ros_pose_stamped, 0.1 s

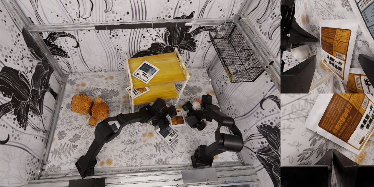R 272 -307 15, 28 32 -90, 73 53 42, 0. L 265 -194 39, 9 -77 -63, -7 63 -77, 65. Camera -117 23 971, 52 -3 -85, -6 -100 0
right_pose: {position: {x: 0.2722, y: -0.3070, z: 0.0152}, orientation: {x: 0.433, y: 0.874, z: 0.213, w: 0.056}}
right_gripper: {position: 0.0000}
left_pose: {position: {x: 0.2647, y: -0.1936, z: 0.0389}, orientation: {x: -0.052, y: 0.902, z: -0.428, w: 0.023}}
left_gripper: {position: 0.0646}

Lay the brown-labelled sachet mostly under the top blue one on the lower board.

right_pose: {position: {x: 0.2723, y: -0.3070, z: 0.0149}, orientation: {x: 0.432, y: 0.875, z: 0.212, w: 0.055}}
left_pose: {position: {x: 0.2652, y: -0.1977, z: 0.0376}, orientation: {x: -0.051, y: 0.901, z: -0.429, w: 0.025}}
left_gripper: {position: 0.0643}
